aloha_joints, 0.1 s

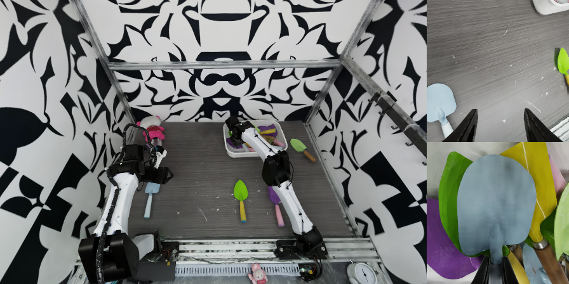R joints 27 155 147 -63 24 -4, 559 -108 49, 46 -23 -86, 34 -85 40, 16. L joints 8 68 59 -58 27 17, 269 265 177, 39 -41 -83, -32 -90 29, 55. Camera -118 63 895, 62 -1 -78, -1 -100 0
[0.136, 1.187, 1.023, -1.005, 0.478, 0.305, 0.58, 0.469, 2.699, 2.574, -1.093, 0.427, -0.078, 0.17]

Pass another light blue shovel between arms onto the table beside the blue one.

[0.136, 1.187, 1.023, -1.005, 0.478, 0.305, 0.58, 0.445, 2.646, 2.529, -1.088, 0.407, -0.087, 0.00]
